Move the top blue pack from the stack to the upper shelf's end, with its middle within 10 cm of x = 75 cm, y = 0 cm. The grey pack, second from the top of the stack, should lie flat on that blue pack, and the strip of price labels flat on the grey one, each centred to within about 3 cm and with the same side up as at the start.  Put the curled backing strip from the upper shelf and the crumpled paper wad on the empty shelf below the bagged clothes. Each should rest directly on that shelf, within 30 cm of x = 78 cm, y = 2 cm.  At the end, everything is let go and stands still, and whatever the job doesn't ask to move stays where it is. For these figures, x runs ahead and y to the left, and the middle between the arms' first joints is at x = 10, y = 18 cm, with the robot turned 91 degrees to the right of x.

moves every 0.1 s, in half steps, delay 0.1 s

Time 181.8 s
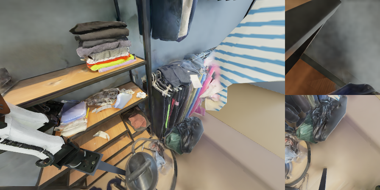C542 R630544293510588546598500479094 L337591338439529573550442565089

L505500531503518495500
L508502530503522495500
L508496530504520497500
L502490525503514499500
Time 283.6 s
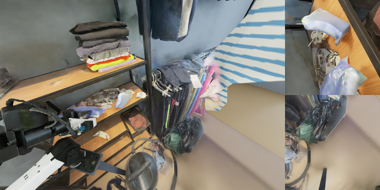C542 R630544293510588546598500479094 L429578309536555575493582444029

L585426423513570467500
L579414416514568465500
L564388404518566462500
L550400422517546468500
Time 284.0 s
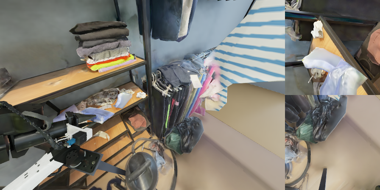C542 R630544293510588546598500479094 L438575300560552561483583446029

L542390416519540469500
L534376412524526472500
L549392408523538475500
L554382397527544475500
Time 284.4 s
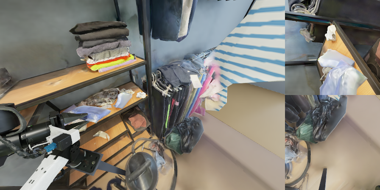C542 R630544293510588546598500479094 L437563294562543566491587451029

L535386415525524479500
L514364427531500481500
L503356442534486483500
L495364458530478483500
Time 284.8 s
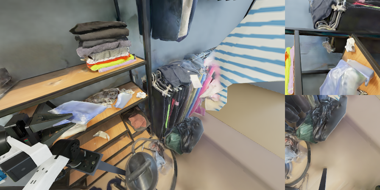C542 R630544293510588546598500479094 L439547284566531569493593465029

L485378480525472485500
L476382495524466487500
L466392511523462489500
L459396523525460489500
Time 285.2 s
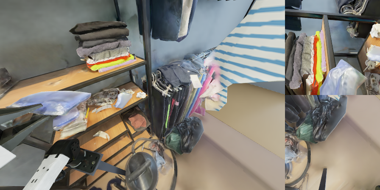C542 R630544293510588546598500479094 L435531281553520583502597476028

L449408538524458491504
L443412551526456492500
L461422537525468494500
L459430540526468497500
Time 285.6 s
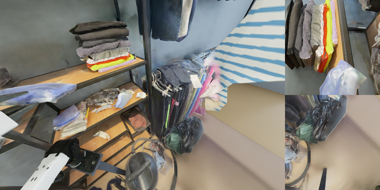C542 R630544293510588546598500479094 L426525288532519593508597478028

L456436548526466497500
L465440541525474498500
L458450551521472497500
L453454558521470499500
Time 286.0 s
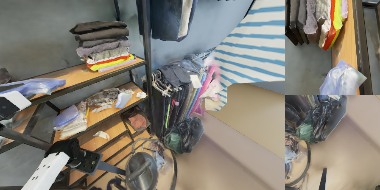C542 R630544293510588546598500479094 L419523294513517598511598481028

L461454550522474499500
L454454551522472499500
L449454553526472501500
L456452548525476503500
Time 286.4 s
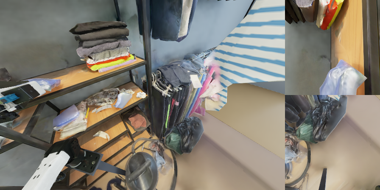C542 R630544293510588546598500479094 L411525301497519598514597481028

L449454549525472503500
L441450550525470503500
L448452546526474506500
L443454546524474505500
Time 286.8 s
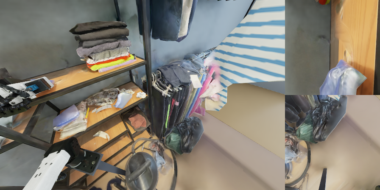C542 R630544293510588546598500479094 L400529309476521595516597483028

L441452541526474506500
L445450538527476508500
L461448531527486508500
L468454525525490507500
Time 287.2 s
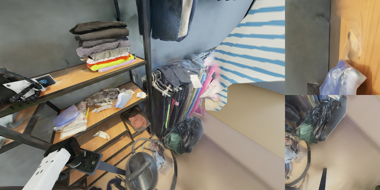C542 R630544293510588546598500479094 L390531315460521589517597485028

L473458520523492507500
L481462522522496506500
L489464524520502505500
L488466521520502505500
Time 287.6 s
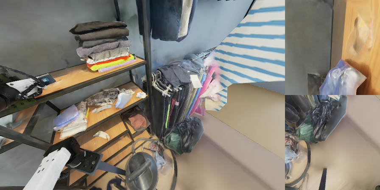C542 R630544293510588546598500479094 L384531317452519586517598488028

L490468517518502504500
L495470520517504506500
L501472522515508505500
L501474522515506505500
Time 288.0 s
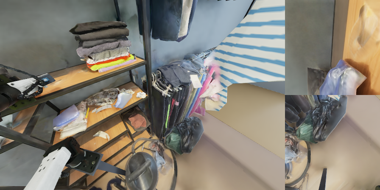C542 R630544293510588546598500479094 L380532317447518583517598490028

L502472519514506504500
L504470515514508504500
L507470514514508502500
L511470514514510502500
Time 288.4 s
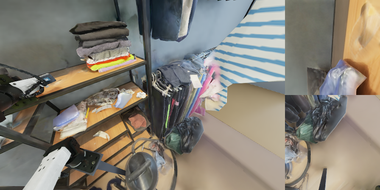C542 R630544293510588546598500479094 L379532318446518582517598490028

L511470514514510502500
L511470514514510502500
L512470512514510502500
L511472510514508504500
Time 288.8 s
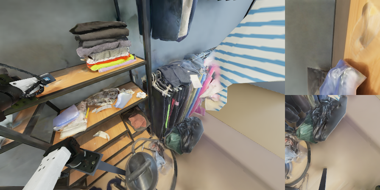C542 R630544293510588546598500479094 L379532319446517583517598491028

L510474507512508503500
L507478503510504502500
L504484500505502503500
L501490498
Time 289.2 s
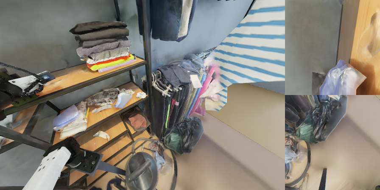C542 R630544293510588546598500479094 L380529320449513585516599495028

L500494496
L502496496
L502496496
L500496496
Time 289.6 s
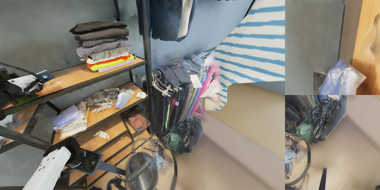C542 R630544293510588546598500479094 L380529320449512585516599495028

L500496496
L500496496
L500496496
L498496495
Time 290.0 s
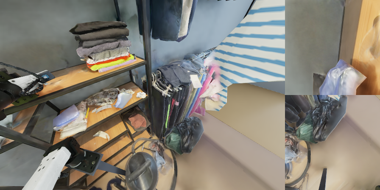C542 R630544293510588546598500479094 L380529320450512586516599495028

L498496495
L498496495
L500496496
L500496496
L499498497
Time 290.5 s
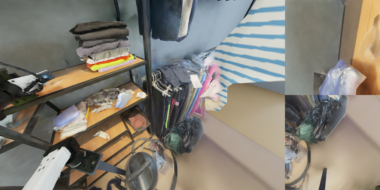C542 R630544293510588546598500479094 L380529320449512585516599495028

hold
hold
hold
hold
hold
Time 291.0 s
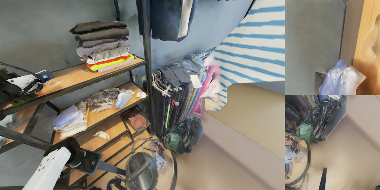C542 R630544293510588546598500479094 L380528320449512585516599496028

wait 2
L501514503
L498522504497502501500
L497530505495502502500
L496534509494502499500
L494542513492502498500
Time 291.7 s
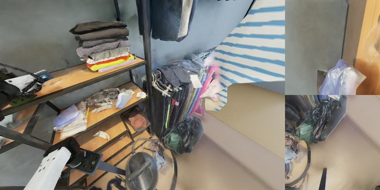C542 R630544293510588546598500479094 L380528319448510585514599497028

L494544513492502498500
L494544513494502499500
L494544513494502499500
L494540513
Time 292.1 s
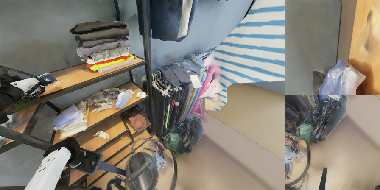C542 R630544293510588546598500479094 L380531319448513585514599494028

L494530513
L495524511
L495522511
L495522511
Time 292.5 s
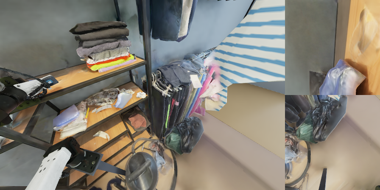C542 R630544293510588546598500479094 L380533319448513585514599493028

L495522511
L495522511
L498520510
L499518506
L500516504
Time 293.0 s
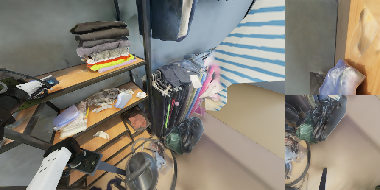C542 R630544293510588546598500479094 L379534320448512585513599494028

L501514503495502497500
L501514503495500497500
L502514501
L500514500
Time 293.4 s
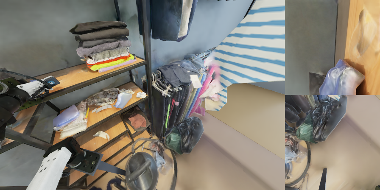C542 R630544293510588546598500479094 L379534321449512585513599494028

L498512499
L498512499
L498512499
L500512500
L498512499
L498512499
L498510499
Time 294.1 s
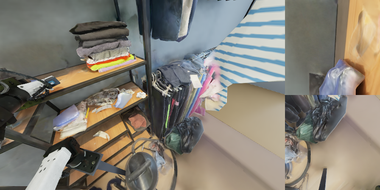C542 R630544293510588546598500479094 L379534321449512585512599494028

L498510499
L498510499
L498510499
L498510499
L500510500
L498504504482502492514
L497500505467502487510
L497492507456502482514
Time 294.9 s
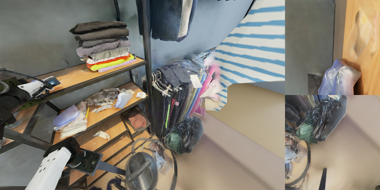C542 R630544293510588546598500479094 L379535321449517585514598489035

L498488504454502481507
L504474495460504486512
L507474490461504489508
L515476476473504492508
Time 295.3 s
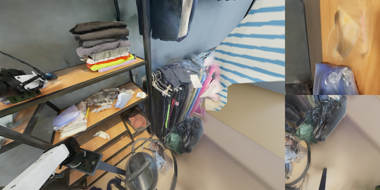C542 R630544293510588546598500479094 L378536323454546576527589463050

L519476469482504496500
L518476471494502499500
L516474474
L513470482
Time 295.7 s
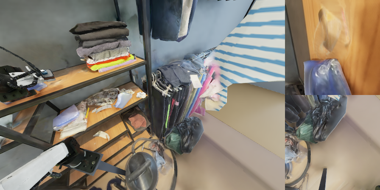C542 R630544293510588546598500479094 L380537319458558570531581451056

L510468483505502504500
L513464482506502505500
L513462482508502506500
L512460484510502507500
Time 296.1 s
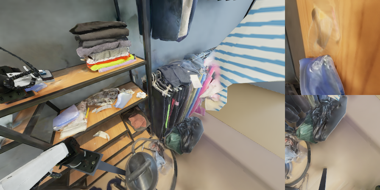C542 R630544293510588546598500479094 L381537317459561568532579449056

L509460486512502508500
L506460492514502509500
L504458497514502509500
L503458499514502509500
